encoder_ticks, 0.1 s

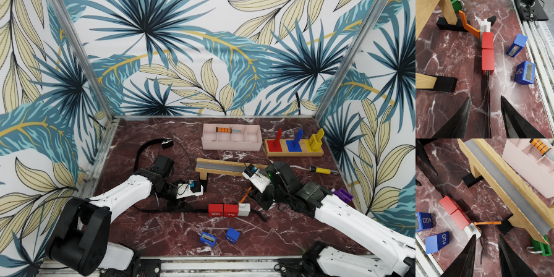R joints 36 60 42 -34 -3 -11, 228 -123 139, 44 41 -80, 73 -68 5, 34. L joints -21 81 44 -34 40 63, 211 105 85, -4 -69 -73, -100 2 3, 49. Camera -116 55 865, 63 -1 -77, -1 -100 1
2459,2734,2531,1661,2017,1924,34,1805,2973,2543,1656,2502,2759,49

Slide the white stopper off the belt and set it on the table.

2446,2776,2584,1586,1949,1811,34,1899,2944,2539,1537,2483,2911,50
